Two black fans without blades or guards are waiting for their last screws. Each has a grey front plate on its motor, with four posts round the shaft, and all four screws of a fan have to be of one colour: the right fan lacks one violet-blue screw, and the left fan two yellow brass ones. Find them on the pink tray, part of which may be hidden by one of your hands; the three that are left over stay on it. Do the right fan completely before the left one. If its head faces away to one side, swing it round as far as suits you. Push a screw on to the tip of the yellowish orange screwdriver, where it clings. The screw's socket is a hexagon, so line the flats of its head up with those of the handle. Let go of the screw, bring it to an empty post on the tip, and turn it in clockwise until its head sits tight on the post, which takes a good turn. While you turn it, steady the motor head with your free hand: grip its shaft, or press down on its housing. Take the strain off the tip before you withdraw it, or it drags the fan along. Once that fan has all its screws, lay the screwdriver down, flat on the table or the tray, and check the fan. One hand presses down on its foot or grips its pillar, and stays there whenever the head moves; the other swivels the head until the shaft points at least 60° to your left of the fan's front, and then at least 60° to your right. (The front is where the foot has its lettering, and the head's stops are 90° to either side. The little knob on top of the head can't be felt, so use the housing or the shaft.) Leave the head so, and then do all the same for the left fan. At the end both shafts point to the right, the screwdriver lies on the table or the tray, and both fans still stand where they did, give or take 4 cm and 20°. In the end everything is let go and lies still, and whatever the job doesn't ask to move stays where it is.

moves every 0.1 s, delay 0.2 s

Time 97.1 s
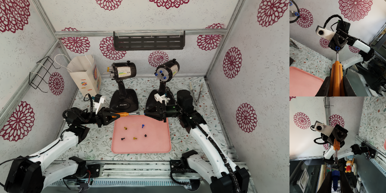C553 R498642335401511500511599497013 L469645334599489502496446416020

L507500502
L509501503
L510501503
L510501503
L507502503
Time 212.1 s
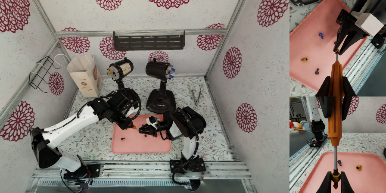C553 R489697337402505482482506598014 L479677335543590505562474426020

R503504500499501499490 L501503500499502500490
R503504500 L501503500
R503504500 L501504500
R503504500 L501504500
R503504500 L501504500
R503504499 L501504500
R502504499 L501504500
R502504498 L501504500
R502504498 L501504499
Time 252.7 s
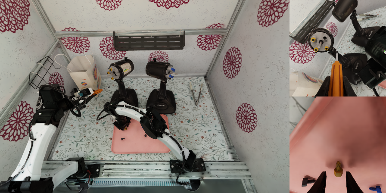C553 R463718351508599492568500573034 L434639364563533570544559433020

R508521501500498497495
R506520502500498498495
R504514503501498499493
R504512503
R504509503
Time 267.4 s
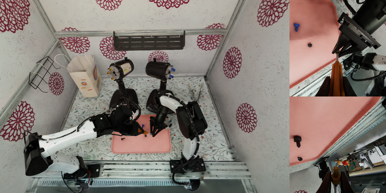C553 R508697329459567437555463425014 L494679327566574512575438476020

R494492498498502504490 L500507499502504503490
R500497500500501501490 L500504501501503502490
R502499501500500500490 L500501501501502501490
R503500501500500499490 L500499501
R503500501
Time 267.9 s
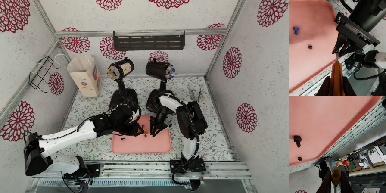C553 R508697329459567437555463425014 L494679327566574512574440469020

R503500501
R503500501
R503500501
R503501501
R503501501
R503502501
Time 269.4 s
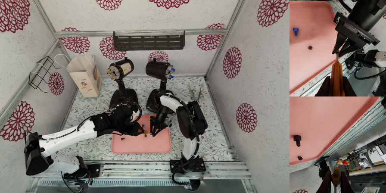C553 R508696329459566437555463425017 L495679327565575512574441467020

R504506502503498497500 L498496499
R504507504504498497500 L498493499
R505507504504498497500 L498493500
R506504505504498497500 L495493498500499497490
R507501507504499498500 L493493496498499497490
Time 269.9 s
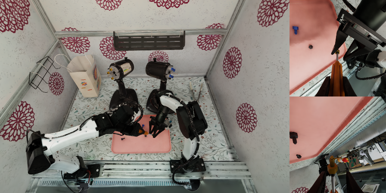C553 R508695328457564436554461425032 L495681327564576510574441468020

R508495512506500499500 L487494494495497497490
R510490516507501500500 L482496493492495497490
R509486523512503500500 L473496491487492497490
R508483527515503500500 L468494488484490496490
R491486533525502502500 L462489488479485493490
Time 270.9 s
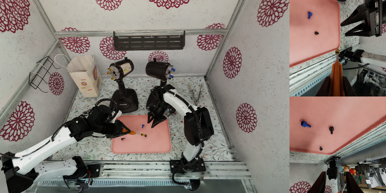C553 R504688343453582466554497416032 L476668323574566512566425502020

R454476548539508513500 L466463526488465490490
R455475548538508513500 L464459528492465490490
R455470549539510515500 L460460525494464490490
R454464550540511517500 L457462523495464490490
R455459549541512519500 L458461522495465487490
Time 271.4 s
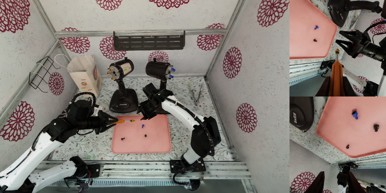C553 R488680353443582505550539423037 L462655333574558535545419537020

R454453550542513521500 L459458522495465484490
R455448549542515524506 L467450529495468479490
R456442548542517527506 L475442535496471474490
R458436546542519530505 L483438541497477472490
R459432544542521533500 L491440544498483471490
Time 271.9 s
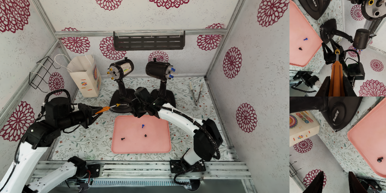C553 R473674364435565539536572441041 L446638340563546562510415552020

R462433541540522536500 L497452539498489476490
R465435537537523537500 L499462530500493480490
R471433532535523541500 L501472518501496486490
R475427526534522544500 L500478510503497491490
R480422521533521549506 L501479505504499494490
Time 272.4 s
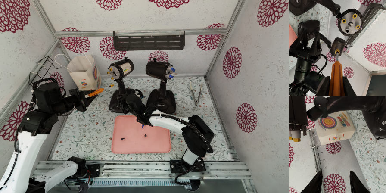C553 R455662376434521572503597474044 L441624355559535573476422557020

R483416517532520552506 L500482505505499495490
R489416512532518556500 L500484506504499496490
R496424506531517557500 L500485506504499497490
R506444506527514552500 L500488505504499497490
R513463508522512545500 L500492504503499498490
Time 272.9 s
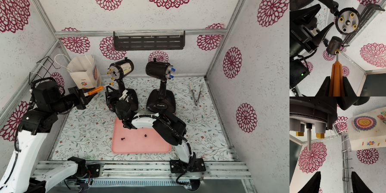C553 R441650384449476582462592504049 L442621355560532573473422557020

R523471513517509533500 L500496502
R526473515514506524500
R529475520511504517500
R529477525510504514500
R523487520508502510500
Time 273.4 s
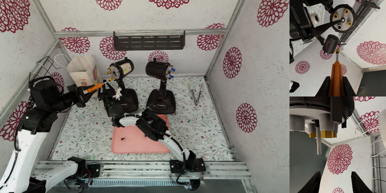C553 R439641391473444578433569526049 L442618356560528575470421554020

R515494512507500508500
R509499504506498506500
R507498500506498506500
R507497498505498506500
R508496498505499506500
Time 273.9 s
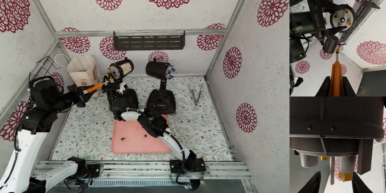C553 R444638398478441578431565530049 L442618356560528575470421554020

R508497498505499506500
R508497498505499506500
R508497498505499506500
R508496498505499505500
R507496498505499505500
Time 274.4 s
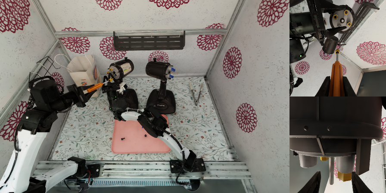C553 R444638398478441578430565530049 L441618357560528575470421554020

R506495497505499505500
R505495496504499504500
R503495496502500503500
R501497498
hold
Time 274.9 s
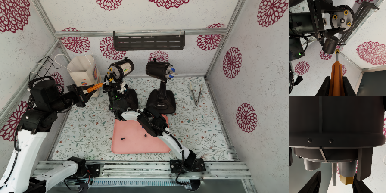C553 R446638398480437575427561532049 L441618357560528575470421554020

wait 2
R499502500
R499502500
R499502500
R499502500
R499502501
R500502501
R500502501
R499502501499500499471
R498503502498500498471
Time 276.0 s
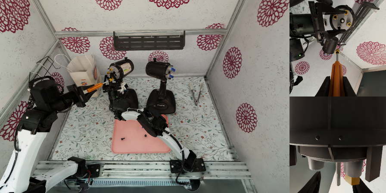C553 R446637398481436574426559532049 L441618357560528575470421554020

R498502502499500499465
R499501501499500499479
R500500500500500500493
R500500500500500500494
R500500500500500500494
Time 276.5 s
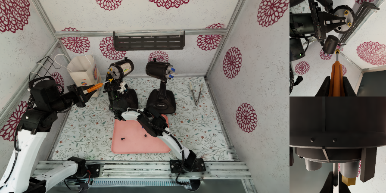C553 R446638398480437575427561532007 L441618357560529575470421554020

L499501505501500499490
L497502509502500498490
L492510520502499496490
L486515529502497495490
L488515530502497495490
L493511527503498495490
L501503521504500496490
L505500519505501497490
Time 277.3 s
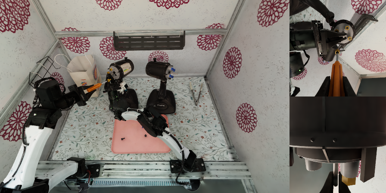C553 R446638398480437575427561532008 L436627365556530577466423555020

L508498518505501498490
L509501518504501499490
L509502516503501499490
L509503515
L506501510
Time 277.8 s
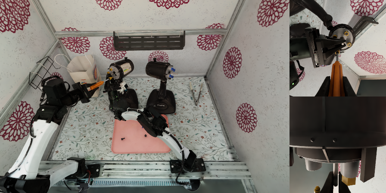C553 R446638398480437575427561532008 L438630371557528578465423553020

L504499507
L502497504
L502497503
L502497503
L502498503
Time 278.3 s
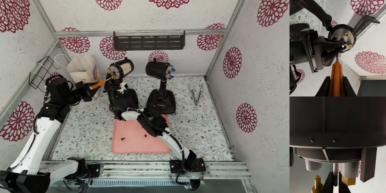C553 R446638398480437575427561532008 L439631374557527578466422553020

L502498502
L501499502
hold
hold
hold
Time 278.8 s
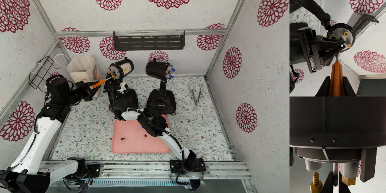C553 R446638398480437575427561532008 L439630374557526578465422552020

hold
hold
L502501500500500501490
L503501501500499502490
L503501501
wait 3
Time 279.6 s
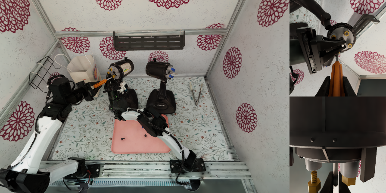C553 R446638398480437575427561532008 L441631375557526578465422552020

L500498500
hold
L501499500
L501499500
L501499500
L501498501
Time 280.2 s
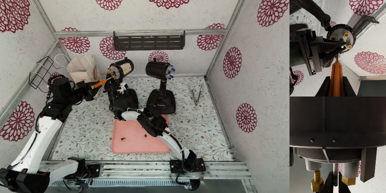C553 R446638398480437575427561532008 L440631375556527579465422551020

L501498502
L502498502
L502497502
L502498502
L502498503
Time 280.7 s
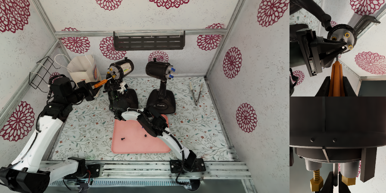C553 R446638398480437575427561532008 L441631376556527578466422552020

L503498504
L503499505
L503500505
L503502504501501502490
R499499499 L503502504502502504490
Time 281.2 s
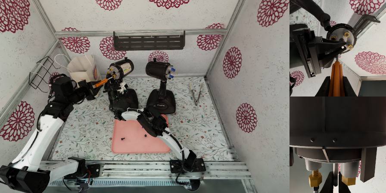C553 R446638398480437575427561532008 L442631377556527578466421551020

R497499497500499500494 L502503503506504509490
R496498495500498499494 L502504503509505514490
R497498497 L502504502516508523490
R498499497 L502504502521510530490
R497498497 L501504502530514543490
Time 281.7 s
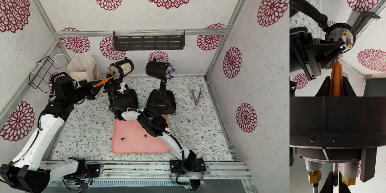C553 R446638398480437575427561532008 L442631377556527578475415547020

R498498497 L502504503538517553490
R498498497 L501504503543519561490
R498499497 L501505503546520564490
R498498497 L500505503547521566490
R498499497 L500505504548522567490
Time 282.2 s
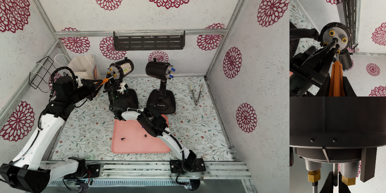C553 R446638398480437575427561532008 L443631377556527578532406510020

R498499497 L500505504549522567490
R498499498 L500505503549522567490
R498499498 L499505504549522567490
R498499498 L499505504549522567490
R498499498 L500505504549522567490
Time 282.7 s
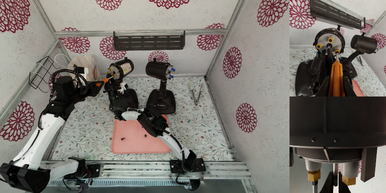C553 R446638398480438575428561531008 L443632377555527579582467454020

R498499498 L501505503549523567490
R500499500501500501494 L500504503549523567490
R502500503500501501494 L500504503549523567490
R502500503 L500503503548523566490
R502500503 L500502502548523566490
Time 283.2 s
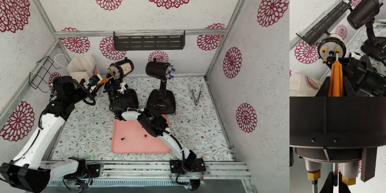C553 R446638398480438575428561531008 L443633377555527579553562442020

R502500503 L501501502548523566490
R502500503 L501501502548523566490
R503500503 L500500500533516544490
R503501504 L499499499518509523490
R504501505 L497497496506504506490
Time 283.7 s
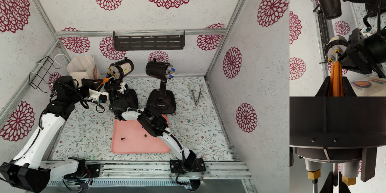C553 R446638398480438576428561531008 L443633378555526579474596487020

R505502506499502501494 L495495494500501497490
R506503507 L493492491501501497490
R506503507 L492489489504501500490
R505503506 L492489488502500497490
R505503506 L493488488500499494490
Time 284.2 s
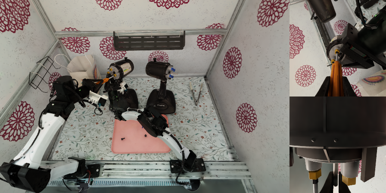C553 R446638398480438575428561531008 L442633378556526579461592498020

R501502502 L490491484500500496490
R498500498500500500494 L488494481500501499490
R499500498 L489494481
L493497485
R502500501 L498504492497501499490
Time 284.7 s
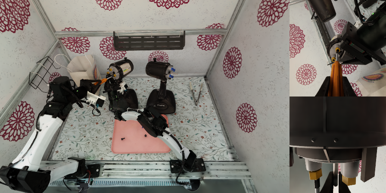C553 R445638398479438575427561531008 L440631376556525579460592499020

R501500502 L499508496496501498490
R501500501 L498507497496500498490
L498506497497500498490
R502500501 L498506498497500498490
L499506498497500498490
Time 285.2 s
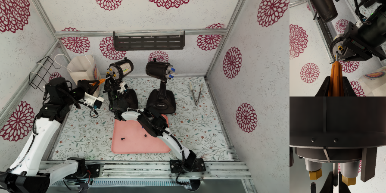C553 R445638398479438575427561531008 L439629373556524579460592501020

L500503498
L500501498
hold
hold
hold
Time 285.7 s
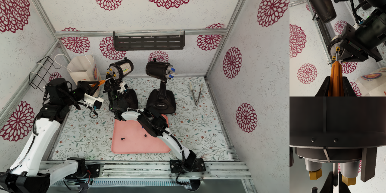C553 R445638398479438575427561531008 L439631373557525578461592498020

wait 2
L500502500488494482490
L501503499475488465490
L501501499465483450490
L501497500460481442490
L500496501458479438490
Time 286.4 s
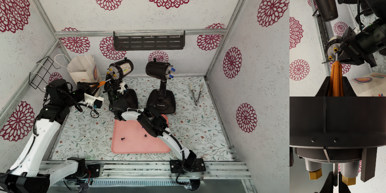C553 R445638398479438575427561531008 L439633372557527578479596482020

L501496501456479436490
L501495501456478435490
L501494502456478435490
L501494502456478435490
L502494502456478435490
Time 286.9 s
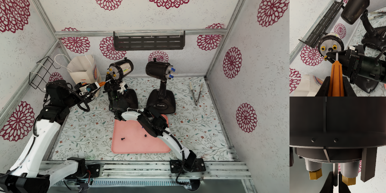C553 R445638398479438575427561531008 L439633371556527578553561441020

L503494503457478436490
L504495505457478436490
L505495506457478436490
L505495507457478436490
L505495508457478436490
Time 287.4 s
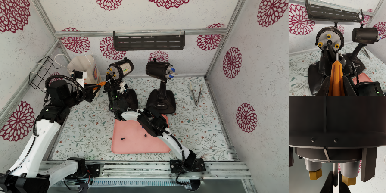C553 R445638398479438575427561531008 L440632372556528578581460457020

L504495509457478436490
L504494510471484454490
L504494509484490472490
L504494509494495487490
L504494509499497495490
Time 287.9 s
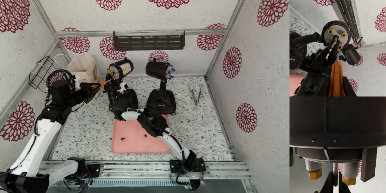C553 R445638398479438575427561531008 L440633373556528578542409503020

L504494508502498498490
L504494507503499500490
L503493506504499501490
L503494506504499502490
L503494506505499502490
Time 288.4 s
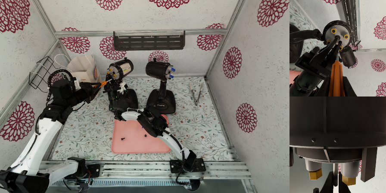C553 R445638398479438575428562531008 L441633373556528578533406510020

L502493506505500502490
L501493506504500502490
L501494504504500502490
L501493502504500501490
L500493500503500501490
